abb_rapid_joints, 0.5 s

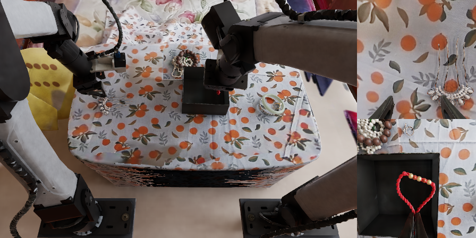R joints 27 95 63 -41 7 31, 323 -85 84, 32 3 -95, -8 -100 -6, 4. L joints 10 112 74 -50 14 89, 359 252 33, 8 -24 -97, -98 -20 -4, 63. Camera -34 23 565, 47 0 -88, 0 -100 0
T_ROB_R: MoveAbsJ [27.4,94.6,63.0,-41.1,6.8,31.4], vmax, fine, tool0;
T_ROB_R: g_MoveTo 4.1;
T_ROB_L: MoveAbsJ [10.4,111.5,73.6,-49.6,14.4,88.9], vmax, fine, tool0;
T_ROB_L: g_MoveTo 63.4;

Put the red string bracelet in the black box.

T_ROB_R: MoveAbsJ [27.7,108.1,66.8,-41.3,6.8,31.5], vmax, fine, tool0;
T_ROB_R: g_MoveTo 0.0;
T_ROB_L: MoveAbsJ [6.8,100.4,59.4,-43.8,14.4,81.9], vmax, fine, tool0;
T_ROB_L: g_MoveTo 62.6;
